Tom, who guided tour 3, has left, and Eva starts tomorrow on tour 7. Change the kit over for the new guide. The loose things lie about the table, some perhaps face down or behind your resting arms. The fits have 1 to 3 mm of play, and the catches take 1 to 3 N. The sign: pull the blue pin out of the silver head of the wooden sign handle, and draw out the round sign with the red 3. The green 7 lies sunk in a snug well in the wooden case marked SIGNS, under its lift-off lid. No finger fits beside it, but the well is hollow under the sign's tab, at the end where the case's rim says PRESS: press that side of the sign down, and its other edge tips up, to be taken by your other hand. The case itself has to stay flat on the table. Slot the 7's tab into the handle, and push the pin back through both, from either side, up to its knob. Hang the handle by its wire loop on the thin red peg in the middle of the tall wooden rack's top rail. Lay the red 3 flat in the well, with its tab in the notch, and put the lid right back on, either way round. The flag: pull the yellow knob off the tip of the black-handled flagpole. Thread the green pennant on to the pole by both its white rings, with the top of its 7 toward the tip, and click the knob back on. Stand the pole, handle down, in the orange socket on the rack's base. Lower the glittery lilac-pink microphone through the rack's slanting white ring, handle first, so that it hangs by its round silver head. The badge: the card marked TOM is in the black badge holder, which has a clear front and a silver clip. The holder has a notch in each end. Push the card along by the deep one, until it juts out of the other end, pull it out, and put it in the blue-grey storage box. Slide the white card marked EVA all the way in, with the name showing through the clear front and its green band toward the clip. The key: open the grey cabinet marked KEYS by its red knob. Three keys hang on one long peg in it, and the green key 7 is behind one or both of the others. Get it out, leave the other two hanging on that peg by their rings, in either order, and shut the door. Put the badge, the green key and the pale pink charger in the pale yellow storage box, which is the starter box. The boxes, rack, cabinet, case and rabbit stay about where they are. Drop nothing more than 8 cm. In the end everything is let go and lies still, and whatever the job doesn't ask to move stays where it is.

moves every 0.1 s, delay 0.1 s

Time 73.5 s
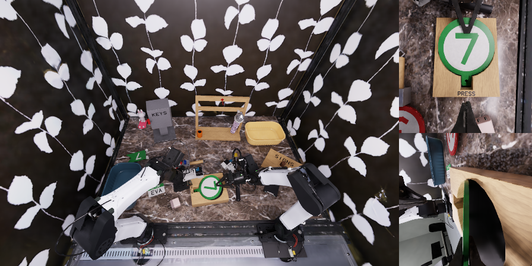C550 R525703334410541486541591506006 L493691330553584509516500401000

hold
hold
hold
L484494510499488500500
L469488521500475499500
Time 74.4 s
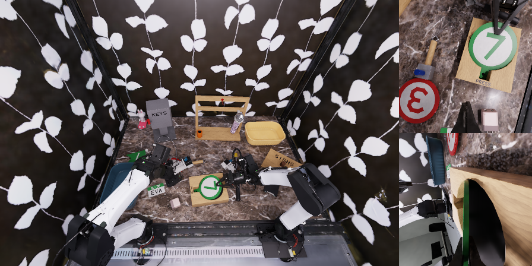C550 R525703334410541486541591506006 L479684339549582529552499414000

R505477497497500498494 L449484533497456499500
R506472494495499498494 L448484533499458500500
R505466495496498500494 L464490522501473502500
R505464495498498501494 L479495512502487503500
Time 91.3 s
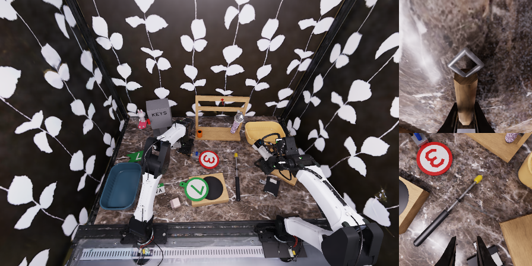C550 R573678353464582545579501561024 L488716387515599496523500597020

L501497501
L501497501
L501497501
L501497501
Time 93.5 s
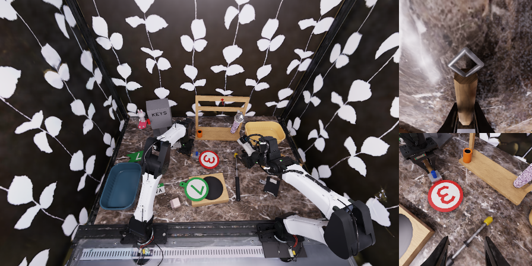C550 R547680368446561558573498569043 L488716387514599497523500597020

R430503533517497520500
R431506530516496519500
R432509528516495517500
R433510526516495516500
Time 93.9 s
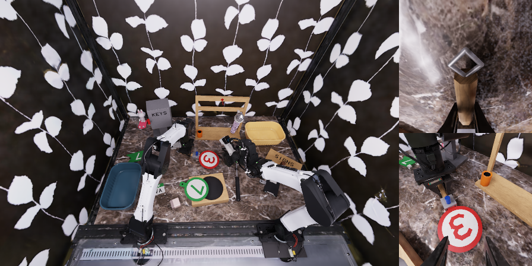C550 R525689375434547558567502575043 L488716387514599497523500597020

R434515526513494513500
R434518526511494511500
R458515517505497506500
R481514505499499501500
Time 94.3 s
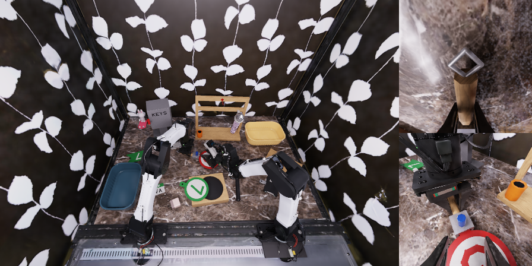C550 R505702380426540554560501580043 L488716387514599497523499597020

R497504499
hold
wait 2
R494502505
R489503509499503501500
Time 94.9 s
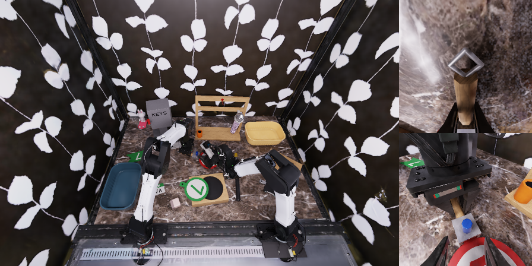C550 R504703381426541554560502580043 L488716387514599498523499597020

R485505513
R484511511499503499500
R488515508498502498500
R492515505498502498500
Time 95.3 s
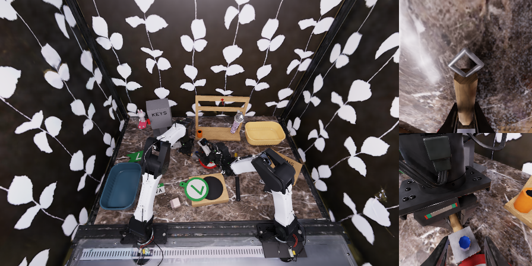C550 R499703385427539556562502579043 L488716387514599498523499597020

R495515502
R497516501
R497516499
R497514499
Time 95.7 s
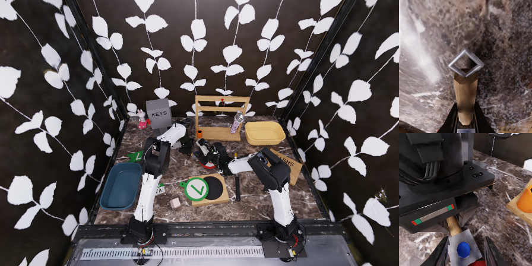C550 R498706386428541557563502578043 L488716387514599498523499597020

R497509499
R496505500
R496501500
R496501500
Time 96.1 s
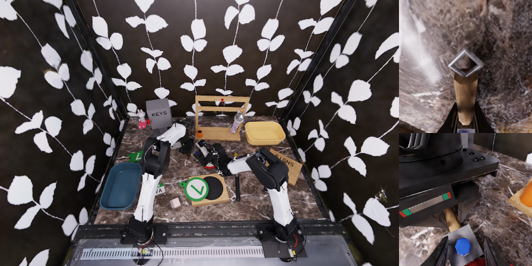C550 R498708386429542556563502578043 L488716387514599497523499597020

R497501499
R497501499
R497502499
R498502500
R500501500
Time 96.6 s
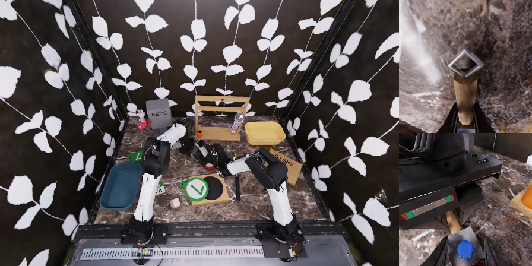C550 R497709386428541556563502578043 L488716387514599497523499597020

hold
hold
hold
hold
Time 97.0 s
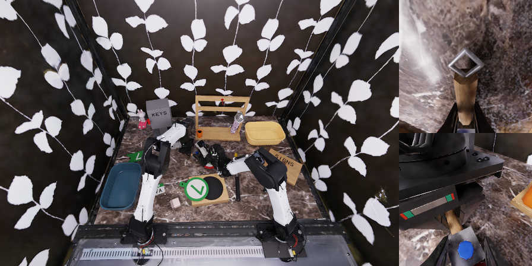C550 R497709386428541557563502578043 L488716387514599497523499597020

R500500500500500500463
R500500500500500500463
R500500500500500500481
R500500500500500500491
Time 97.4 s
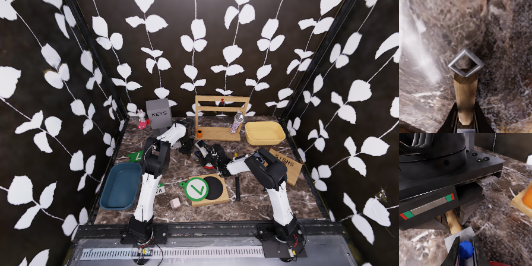C550 R497709386428541557563502578016 L488716387514599497523499597020

R501500500500500500491
R500500500500500500491
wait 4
R500496500
R501493500
R501489500
R501486500
R501480500
R501473499
R501467500
R500462500
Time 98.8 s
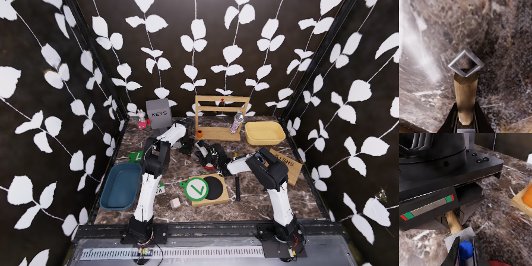C550 R498708385429544556563503578016 L489715386515599497524500597020

R499463502 L499502502
R497464504504500503490 L497503502
R496466504505499504490 L496505503
R496467504505499504490 L496505503
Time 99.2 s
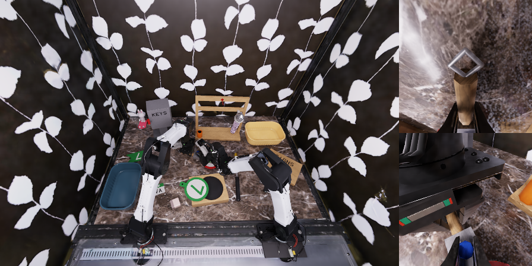C550 R499707385431547555564503577016 L490714386516599497524499597020

R496467504505499504490 L496505503
R496467504505499504490 L496505503
R496467503506499505490 L497505502
R496468504506499505490 L497505503
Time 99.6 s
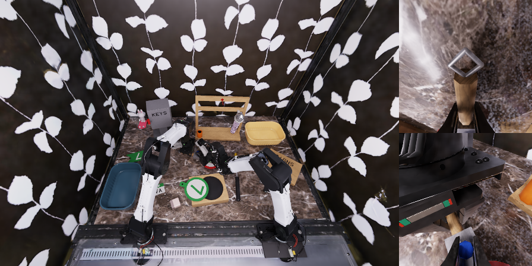C550 R499706385431547555564503577016 L490714386516599497525499597020

R496471504506499505490 L496505503
R498489502503499502490 L500504499
R501513498 L505504494497500498490
R503524496495500496490 L507504492496501498490
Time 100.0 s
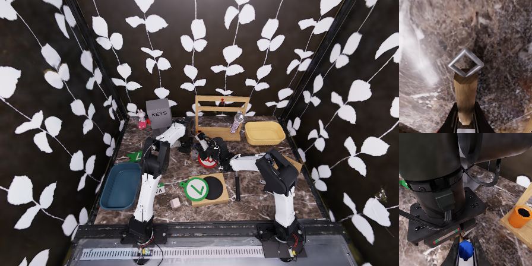C550 R496692387427536559563501578016 L487715389512599501523496597020

R503524496495500496490 L507504492496501498490
R503524496495500496490 L505503493497501499490
R504523496495500496490 L504502494497500499490
R503518496496500497490 L503500495
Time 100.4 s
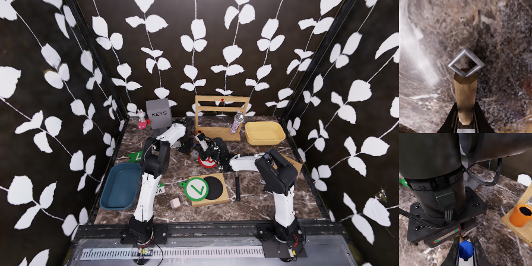C550 R497695387428538558563502578016 L487716388513599499523498597020

R502511497498500498490 L503500496
R501504499 L502500497
L501499499
L501499500
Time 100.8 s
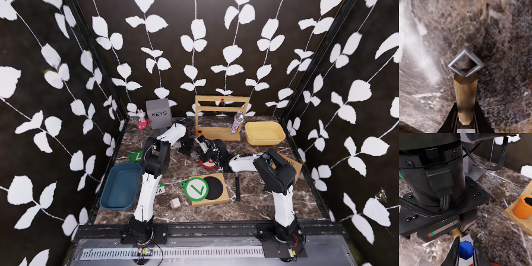C550 R497698386429541557563502578016 L488716387513599497523500597020

hold
L500499502
hold
L500499502
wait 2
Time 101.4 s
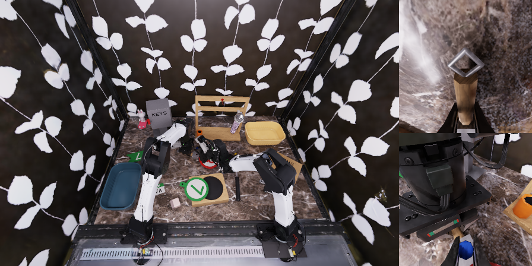C550 R497698386429541557563502578016 L488716387513599497523499597020

hold
R513499498500505500490
R526501494499510499490
R538500493499516499490
R543487496502520500490
R547484499502523501490
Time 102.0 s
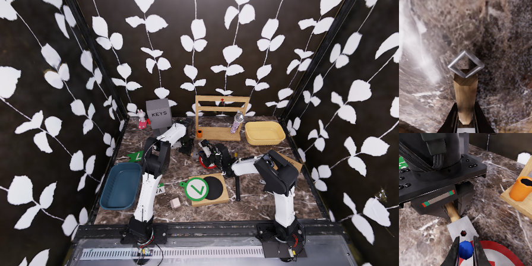C550 R506705381436547561569501572016 L488716387513599497523499597020

R547480502504524502490
R546477503505524503490
R546477502505523503490
R535482501504518504490
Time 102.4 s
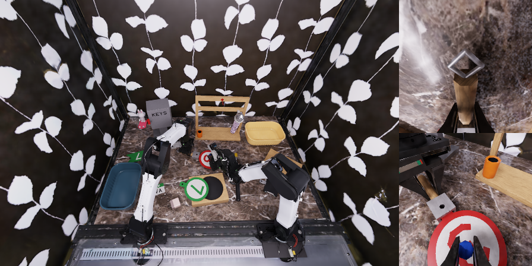C550 R520705379450548572582498557016 L488716387513599497523499597020

R524486501503513505490
R512491503503508506490
R506494504503505506490
R503496506504504505490
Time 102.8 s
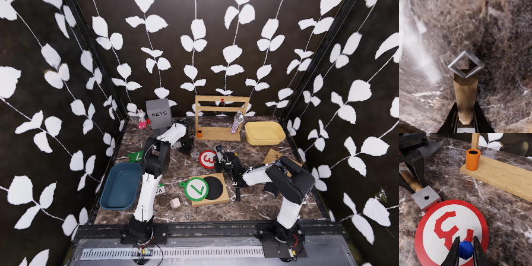C550 R525706378455547576586499551016 L488716387513599497523499597020

R502501506504503504490
R503508505502503503490
R503510504501503503490
R503506504501503502490
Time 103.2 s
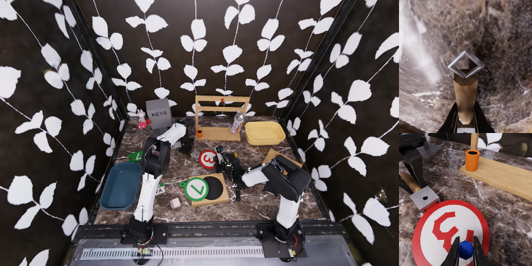C550 R525708379454544577586500551016 L488716387513599497523499597020

R505507502499503501490
R506507500498503500490
R506507499497503499490
R506507499497503499490
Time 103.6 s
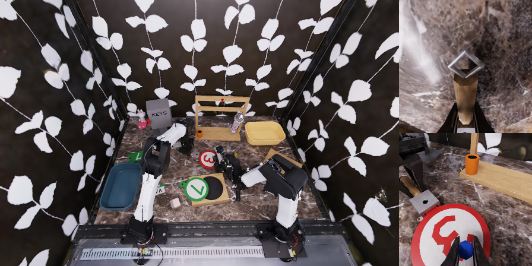C550 R524707379454542578586500551016 L488716387513599497523499597020

R506508499497503499490
R506508499497503499490
R506507499497503499490
R506507499497502498490
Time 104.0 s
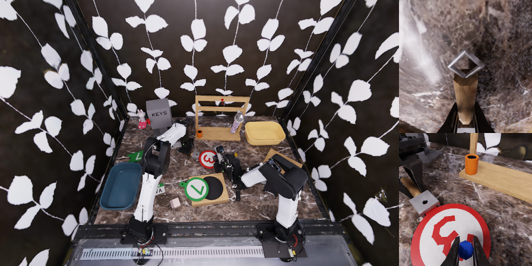C550 R525707379454542578587502550016 L488716387513599497523499597020

R505507499497502498490
R505507499497501498490
R504507499498501498490
R504507499498501497490
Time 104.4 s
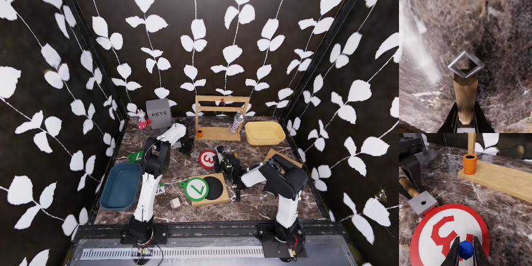C550 R525707379455542579587502549016 L488716387513599497523499597020

R503507498498500497490
R503506498498500498490
R503506498498500498490
R503506498498500498490
R502506498498500498490 L495500501
R502506498 L490500502
R502505498 L486500503
R502505498 L484500504
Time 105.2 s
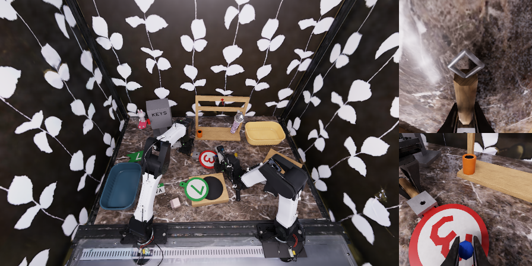C550 R525707379455542579587502549016 L488716387514599498524499597020

R502505498 L480500504
R502505498 L479500504
R501505498 L480500503
R501505498 L481500502
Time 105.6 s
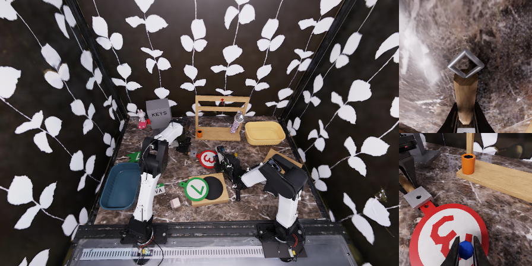C550 R526708380456542579588502548016 L482716389514599498523499597020

R501505498 L486500500
R500504498 L491500498
R500504498 L496500496
R500503498 L497500496
